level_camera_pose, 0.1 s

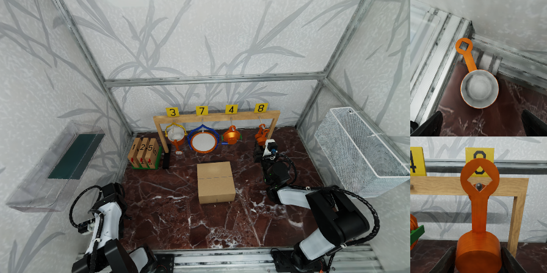R 253 640 503, -4 -15 99, 100 -1 4, 48. L -431 794 170, -48 85 -20, -40 -1 92, 90. Camera 869, -2 76 65, 100 3 0
R563660376496485599600499504048 L392699292452585480460499592090

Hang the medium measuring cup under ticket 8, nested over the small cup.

R563661378496487599600499504004 L392699292452585480460499592091
